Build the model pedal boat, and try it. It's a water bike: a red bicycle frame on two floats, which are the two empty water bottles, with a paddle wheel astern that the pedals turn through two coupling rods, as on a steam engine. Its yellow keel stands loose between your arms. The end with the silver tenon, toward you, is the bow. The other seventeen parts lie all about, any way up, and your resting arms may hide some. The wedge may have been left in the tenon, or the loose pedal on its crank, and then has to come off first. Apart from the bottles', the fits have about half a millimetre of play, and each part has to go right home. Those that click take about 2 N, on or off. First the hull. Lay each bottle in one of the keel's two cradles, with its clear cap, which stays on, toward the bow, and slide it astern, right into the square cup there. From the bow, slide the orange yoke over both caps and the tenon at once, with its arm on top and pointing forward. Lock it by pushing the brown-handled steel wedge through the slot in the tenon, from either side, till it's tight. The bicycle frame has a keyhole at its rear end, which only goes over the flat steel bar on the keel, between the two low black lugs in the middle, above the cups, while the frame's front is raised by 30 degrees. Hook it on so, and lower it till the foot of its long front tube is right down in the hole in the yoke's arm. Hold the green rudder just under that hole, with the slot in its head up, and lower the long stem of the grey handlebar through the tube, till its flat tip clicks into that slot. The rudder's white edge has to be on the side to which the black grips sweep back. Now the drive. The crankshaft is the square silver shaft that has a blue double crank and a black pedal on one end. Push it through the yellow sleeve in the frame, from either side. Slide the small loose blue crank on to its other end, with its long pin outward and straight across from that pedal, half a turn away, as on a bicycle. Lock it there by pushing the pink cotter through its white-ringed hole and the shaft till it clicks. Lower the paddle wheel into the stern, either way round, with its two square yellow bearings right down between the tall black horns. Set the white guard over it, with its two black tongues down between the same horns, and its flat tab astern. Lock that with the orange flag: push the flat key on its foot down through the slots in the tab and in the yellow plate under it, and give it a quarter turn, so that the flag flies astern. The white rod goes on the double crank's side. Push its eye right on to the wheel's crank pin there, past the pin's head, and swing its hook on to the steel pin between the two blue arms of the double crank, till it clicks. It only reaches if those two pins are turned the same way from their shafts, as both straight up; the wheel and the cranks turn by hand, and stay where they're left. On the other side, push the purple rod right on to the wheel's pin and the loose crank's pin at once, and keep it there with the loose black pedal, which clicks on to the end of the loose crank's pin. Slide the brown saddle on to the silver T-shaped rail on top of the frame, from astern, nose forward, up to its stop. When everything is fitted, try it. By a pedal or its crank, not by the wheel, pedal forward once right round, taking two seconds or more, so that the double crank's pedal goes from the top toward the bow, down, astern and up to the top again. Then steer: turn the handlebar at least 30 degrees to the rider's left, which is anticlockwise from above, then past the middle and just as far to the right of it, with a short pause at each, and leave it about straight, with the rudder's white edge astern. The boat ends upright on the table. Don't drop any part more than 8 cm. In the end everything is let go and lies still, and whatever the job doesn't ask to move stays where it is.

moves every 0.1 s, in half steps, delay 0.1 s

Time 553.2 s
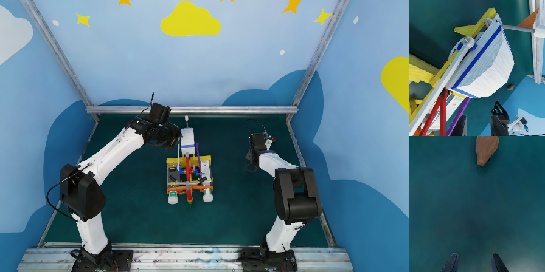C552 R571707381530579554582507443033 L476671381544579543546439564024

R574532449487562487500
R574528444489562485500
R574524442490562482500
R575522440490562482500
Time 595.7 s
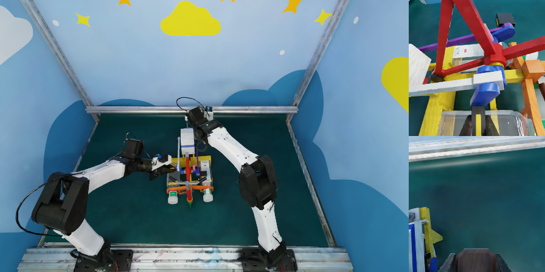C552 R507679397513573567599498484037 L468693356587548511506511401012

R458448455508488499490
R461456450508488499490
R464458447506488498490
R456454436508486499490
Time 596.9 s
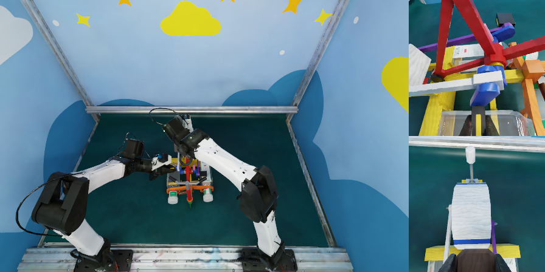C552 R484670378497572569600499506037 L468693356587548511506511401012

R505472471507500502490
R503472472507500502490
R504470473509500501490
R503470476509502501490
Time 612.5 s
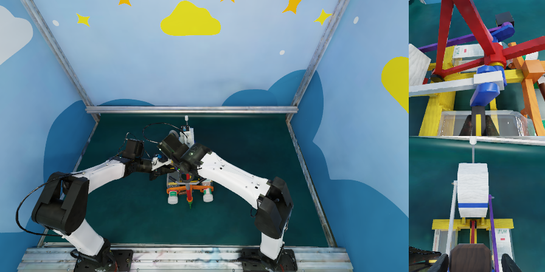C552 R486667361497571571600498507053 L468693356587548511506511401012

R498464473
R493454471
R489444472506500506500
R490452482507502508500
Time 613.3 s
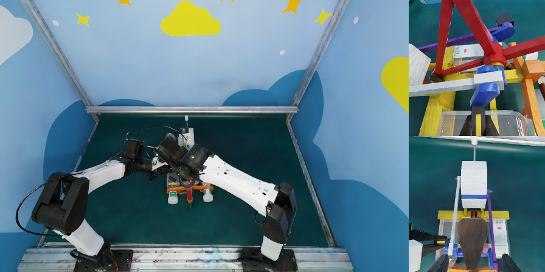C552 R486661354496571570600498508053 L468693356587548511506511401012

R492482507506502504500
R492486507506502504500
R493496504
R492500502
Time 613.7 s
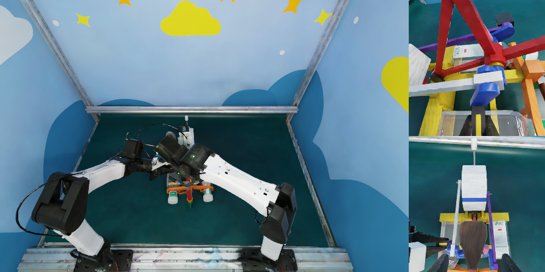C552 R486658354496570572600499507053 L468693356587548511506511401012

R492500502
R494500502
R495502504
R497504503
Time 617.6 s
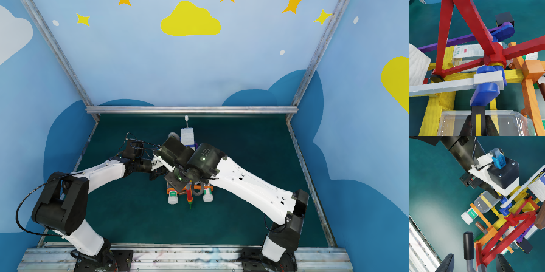C552 R476656329463587532560496580042 L468693356587548511506511401012

R503492482496492506500
R503494482496492506500
R503494484496494506500
R503496489497496503500
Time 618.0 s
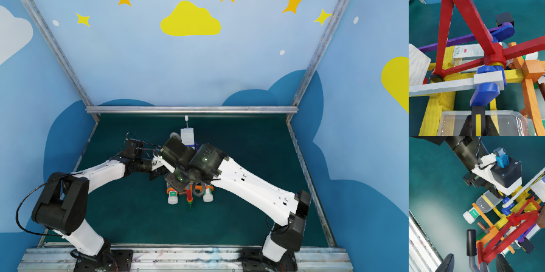C552 R476655327460586531559498581042 L468693356587548511506511401012

R501500496
hold
R500504500
R501504502
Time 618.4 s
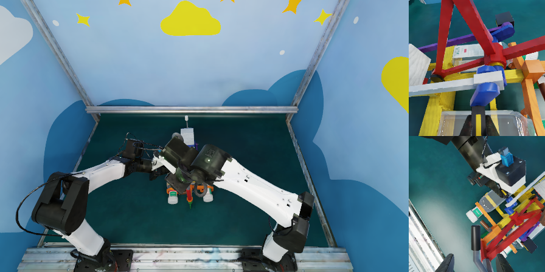C552 R477654326459586529557500582042 L468693356587548511506511401012

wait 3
R492510507503498501500
R485516511503496503500
R483522514
R483520512
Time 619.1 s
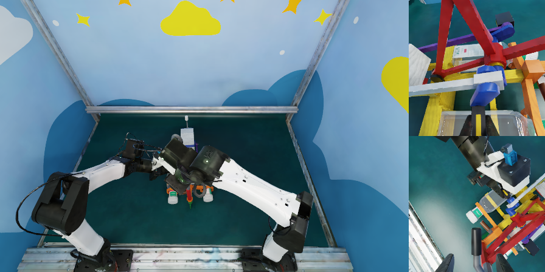C552 R476657326459586529556499583042 L468693356587548511506511401012

R485512511
R489512510501500502500
R490512509
R492518509
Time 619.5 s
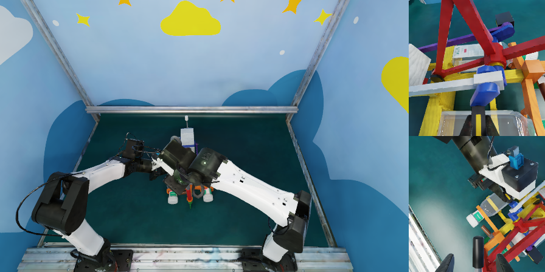C552 R474659327457585529556499583042 L468693356587548511506511401012

R492522509497500497500
R492522509
R492520509
R494518508
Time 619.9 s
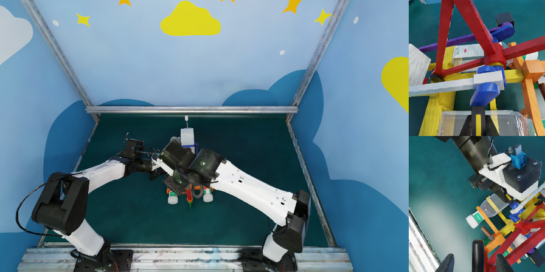C552 R474660328457585529556499583042 L468693356587548511506511401012

R496516506
R496516506
R496516506
R496516506
R497514505
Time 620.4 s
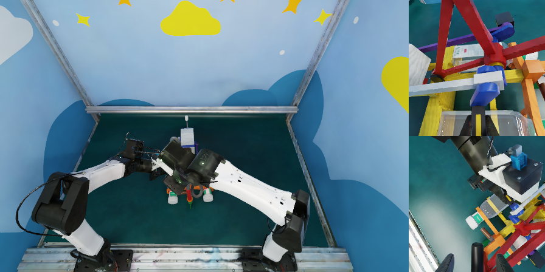C552 R473661328457586529556499583042 L468693356587548511506511401012

R499508503
hold
hold
hold
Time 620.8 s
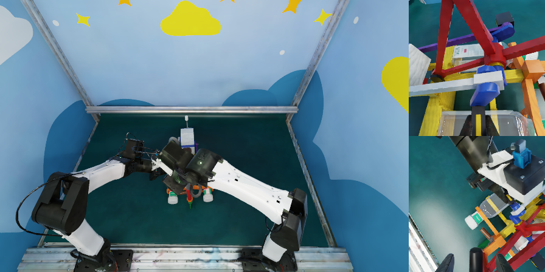C552 R473663329458586529556499583042 L468693356587548511506511401012

R500498500500500500464
R500498500500500500464
R500498500500500500484
R500498500500500500495
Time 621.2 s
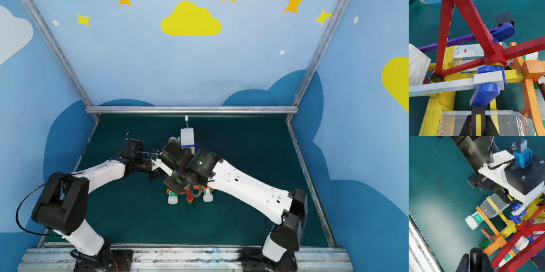C552 R473663328458586528556500583012 L468693356587548511506511401012

R500498500500500500495
R500498500500500500495
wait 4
R500500500 L497498499498500501490
R500502500 L496494499494500502490
L496488499
L497480499
L501476496
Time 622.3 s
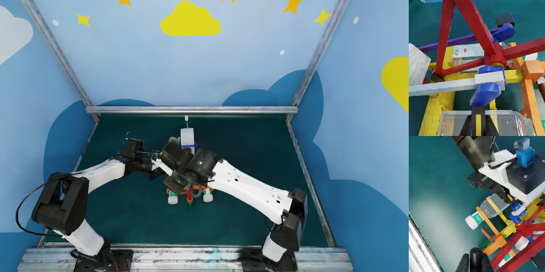C552 R473663328458586528556500583012 L468693356586549511507510401012

L500472494
L501468491
L503464489
L501462485
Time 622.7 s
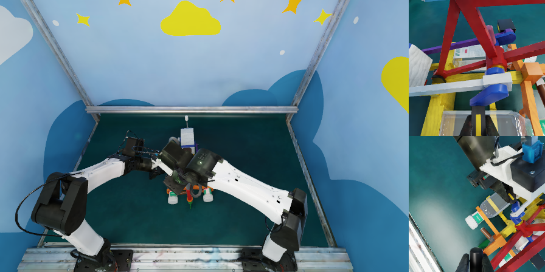C552 R473663328458586528556500583012 L468691357586550511507509401012

L502466480499500498490
L501472477
L502478474497500499490
L502484474
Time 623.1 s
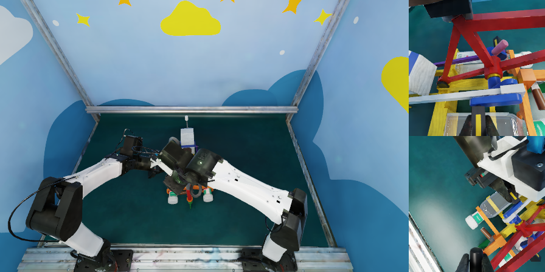C552 R473663328458586528556500583012 L468687356587549512507512401012

L502486474499500498490
L501490472
L503494472502500499490
L504500473
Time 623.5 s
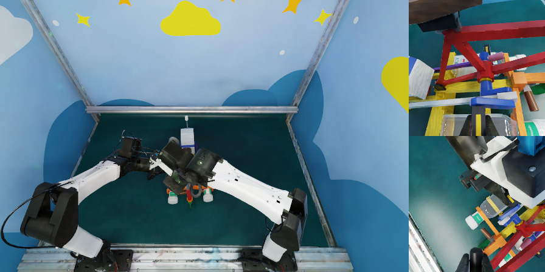C552 R473663328458586528556500583012 L468685353587548512507513401012

L504504473
L503508476
L503512476
L503516478
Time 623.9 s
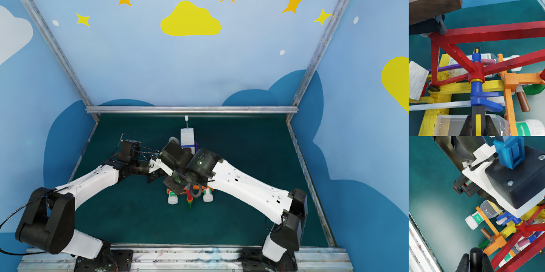C552 R473663328458586528556500583012 L468685349587547512506513401012

L502518480
L503522484
L502526487
L501528491
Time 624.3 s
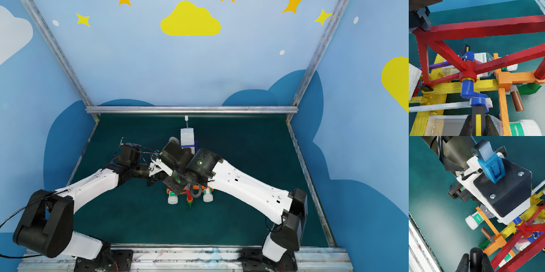C552 R473663328458586528556500583012 L468687347588547511506513401012

L500528494
L500528500
L499532503
L498534507497498503490
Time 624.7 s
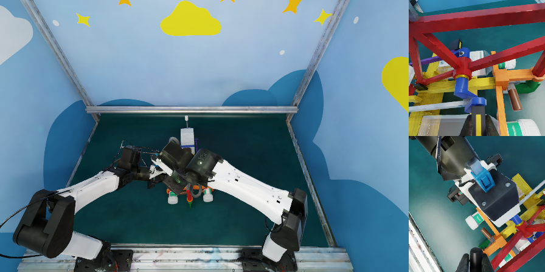C552 R473663328458586528555500583012 L469689346588546511506514401012

L497536509
L499532515
L499526517
L498522520
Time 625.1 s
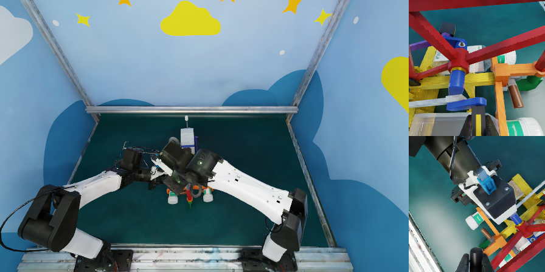C552 R473663328458586528555500583012 L469693346588547510505511401012

L497520522503500501490
L497518522501500502490
L497514522
L497510522497500503490
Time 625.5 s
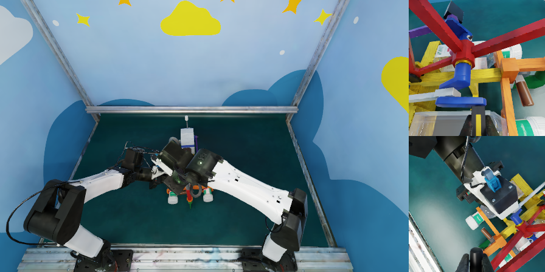C552 R473663328458586528555500583012 L468696348587548510506511401012

L497508522
L495502525
L495498525
L495494525
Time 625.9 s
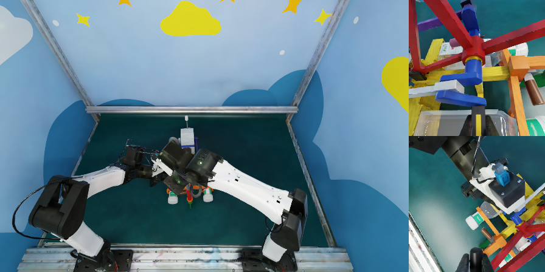C552 R473663328458586528555500583012 L468696351587548510506510401012

L495492525
L497486522
L497482522
L496478520
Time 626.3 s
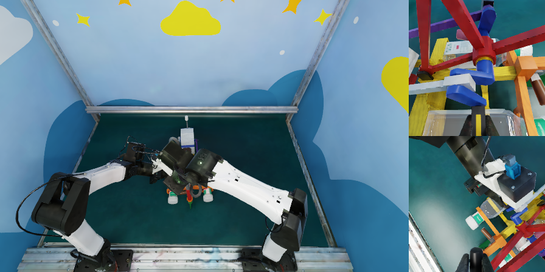C552 R473663328458586528555500583012 L468696354587549509506509401012

L498474520
L497470516
L499468509
L499470503
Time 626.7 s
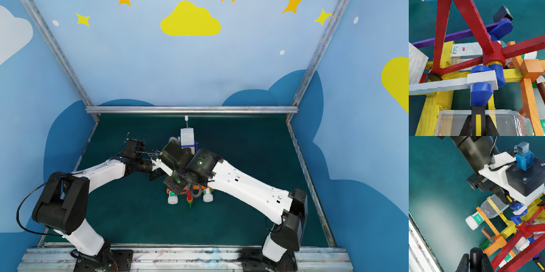C552 R473663328458586528555500583012 L468693356586550510506509401012

L499466498
L500464494
L501462491501500497490
L501462485
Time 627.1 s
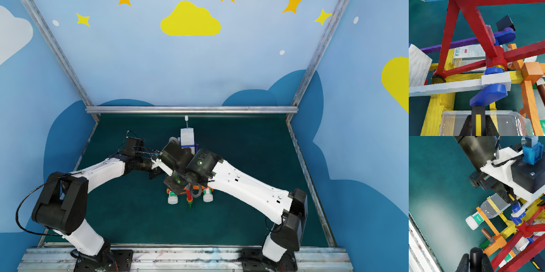C552 R473663328458586528555500583012 L468691357586550510507509401012

L502464480
L501472477498500501490
L501478477
L500484475
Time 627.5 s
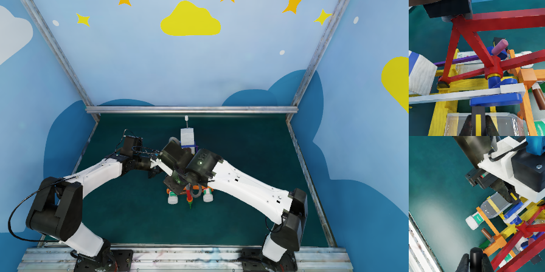C552 R473663328458586528555500583012 L468687356587549512507512401012

L500488475498500501490
L501492479
L501496479
L501500477
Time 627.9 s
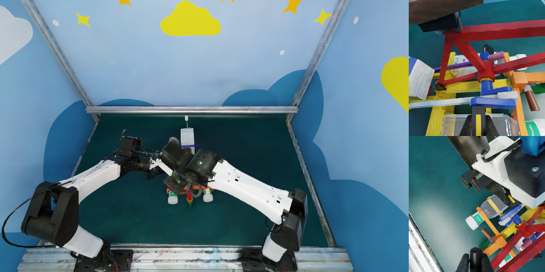C552 R473663328458586528555500583012 L468685353587548511506512401012

L502500474
L501502479
L500502487
L500502494
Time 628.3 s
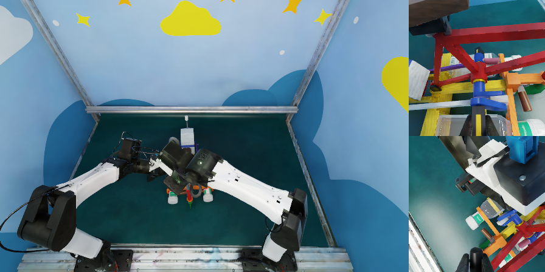C552 R473663328458586528555500583012 L468684351587548511506512401012

L500502494
L500502494
L500502494
L500504494
L501502496
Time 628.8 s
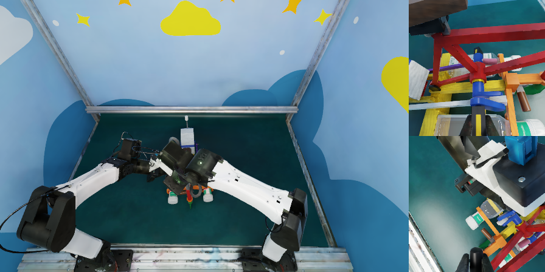C552 R473663328458586528555500583012 L468684350587548511506512401012

hold
hold
hold
hold
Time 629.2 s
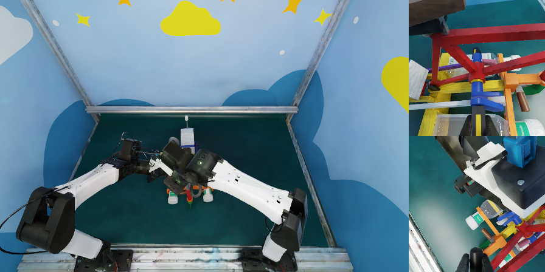C552 R473663328458586528555500583012 L468684350587549512507512401012

R497500490500484500490
R494502481500466500490 L500500500
R495502470499452498490 L500500500500500500517
R497504465497444499490 L499500498500502500517
